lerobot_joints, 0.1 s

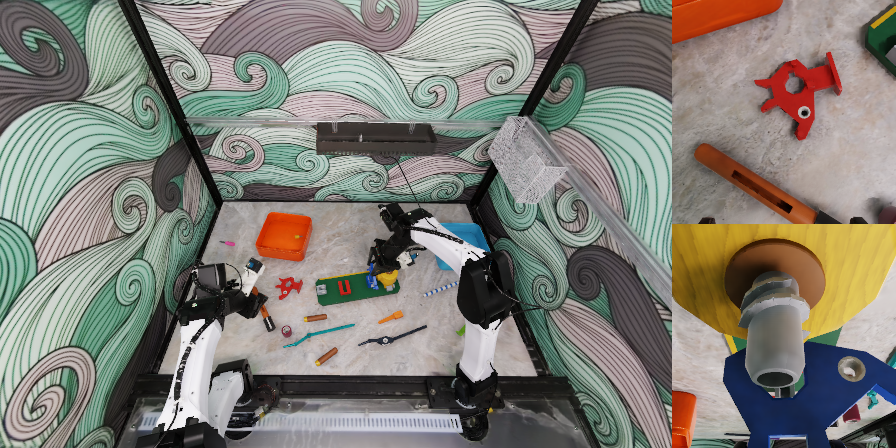R joints 25 114 94 -65 -28 106, 329 -64 121, -10 47 -88, -98 -18 2, 38. L joints 13 49 38 -47 23 33, 228 286 137, 57 -28 -78, -47 -89 -2, 61. Camera -135 54 887, 65 0 -76, 1 -100 1
{"right_j1.pos": 25.2, "right_j2.pos": 113.6, "right_j3.pos": 94.2, "right_j4.pos": -64.6, "right_j5.pos": -28.3, "right_j6.pos": 106.4, "right_grip.pos": 40, "left_j1.pos": 12.7, "left_j2.pos": 48.9, "left_j3.pos": 37.6, "left_j4.pos": -46.8, "left_j5.pos": 22.9, "left_j6.pos": 33.4, "left_grip.pos": 65}

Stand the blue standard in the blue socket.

{"right_j1.pos": 24.9, "right_j2.pos": 113.5, "right_j3.pos": 93.5, "right_j4.pos": -62.8, "right_j5.pos": -27.5, "right_j6.pos": 106.4, "right_grip.pos": 37, "left_j1.pos": 12.7, "left_j2.pos": 48.9, "left_j3.pos": 37.6, "left_j4.pos": -46.8, "left_j5.pos": 22.9, "left_j6.pos": 33.4, "left_grip.pos": 64}
